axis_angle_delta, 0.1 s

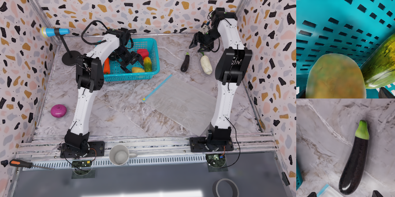R 498 -284 127, 20 40 -89, -11 -90 -43, 55. L 423 40 54, -18 -51 -84, 59 -74 32, 77. Camera -187 8 842, 47 -2 -88, -4 -100 0

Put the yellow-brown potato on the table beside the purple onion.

right position: 0.5 -0.2 0.1; rotation: 0.30 -0.92 -0.26 0.8; gripper: 5.5
left position: 0.1 0.1 -1.4; rotation: 0.94 0.15 0.32 1.6; gripper: 7.6
